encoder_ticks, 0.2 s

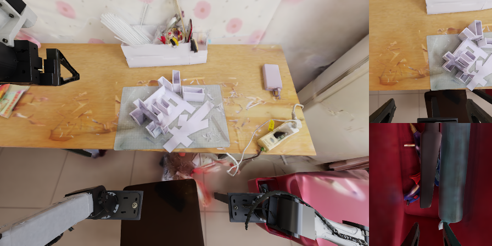R joints -108 201 82 42 -4 -117, -64 -497 285, 1 -24 -97, 17 -96 24, 32. L joints 13 76 99 -85 8 12, 271 287 1046, 47 -3 -88, -3 -100 3, 92. Camera 56 -1 1291, 40 1 -92, 2 -100 -1
823,4330,2978,2525,1997,720,32,2194,2918,3170,1079,2139,2184,92

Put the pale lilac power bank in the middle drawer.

823,4175,2802,2542,1999,721,32,2194,2918,3170,1079,2139,2184,93
